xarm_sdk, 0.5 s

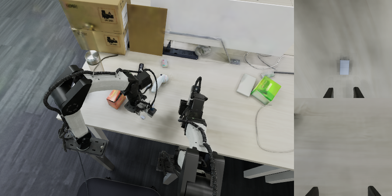R 291 -229 76, 76 2 -66, 2 -100 0, 57. L 210 10 42, -12 -23 -97, -92 40 1, 23. Camera -165 -112 855, 49 11 -86, 21 -98 0
right.set_servo_cartesian([291.4, -228.5, 75.6, 179.8, -49.1, 1.6])
right.set_gripper_position(514)
left.set_servo_cartesian([209.6, 9.8, 42.2, 179.1, -15.0, -113.3])
left.set_gripper_position(209)

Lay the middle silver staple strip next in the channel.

right.set_servo_cartesian([291.4, -228.3, 75.4, 179.8, -49.1, 1.6])
right.set_gripper_position(520)
left.set_servo_cartesian([205.2, 0.9, 41.5, 179.9, -17.5, -114.5])
left.set_gripper_position(214)
